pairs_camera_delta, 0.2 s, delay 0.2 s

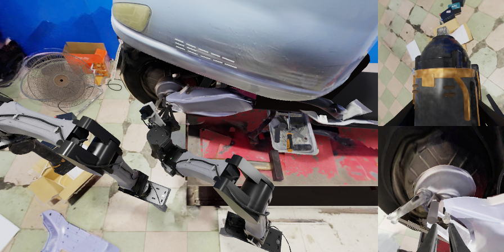R -83 -65 694, 7 -85 52, 85 -22 -47, 17. L -573 42 614, -50 29 81, 75 -32 58, 65. Camera 812, 0 -51 -86

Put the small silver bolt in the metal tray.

R: position x=+2 y=+1 z=-1 rotation rx=+0.0 ry=+0.4 rz=+1.2 grip=-1 | L: position x=-7 y=-4 z=-3 rotation rx=+0.6 ry=-1.6 rz=+1.1 grip=-41
